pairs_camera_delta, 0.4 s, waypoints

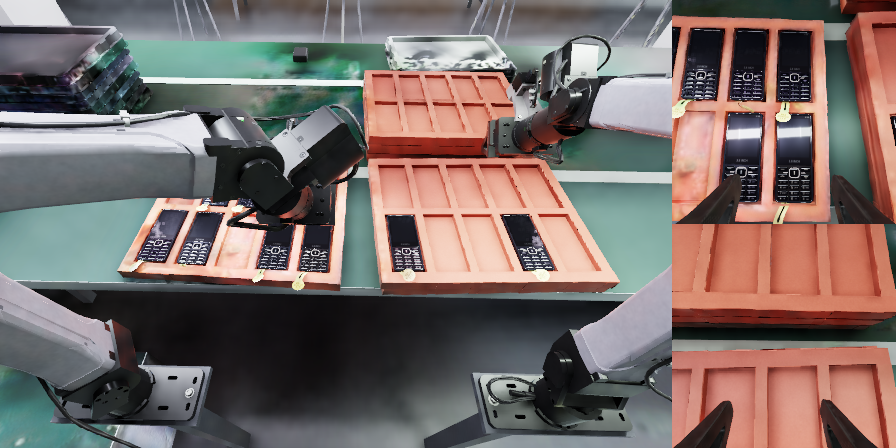R 339 -157 658, 1 -1 100, 100 1 -1, 66. L -54 -30 533, 5 4 100, 100 2 -5, 65. Camera 544, 0 -62 -78

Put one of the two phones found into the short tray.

R: position x=+15 y=+133 z=-72 rotation rx=-0.7 ry=-0.8 rz=-0.3 grip=+1 | L: position x=+158 y=+19 z=+11 rotation rx=+1.4 ry=-3.7 rz=-1.5 grip=+1
